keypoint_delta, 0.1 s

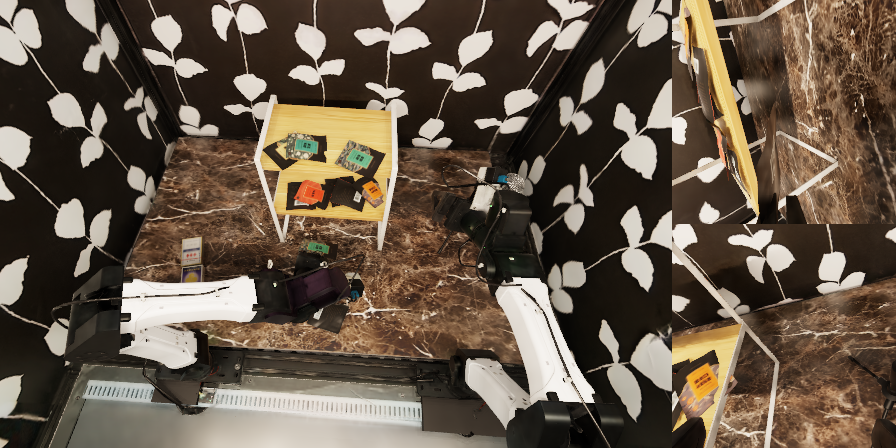R 274 632 450, -17 42 89, 93 37 1, 94. L -34 713 341, 16 56 81, -19 83 -53, 3. Camera 890, 1 85 52, 100 -1 0

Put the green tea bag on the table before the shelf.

R500500500 L501560495505511488502520486
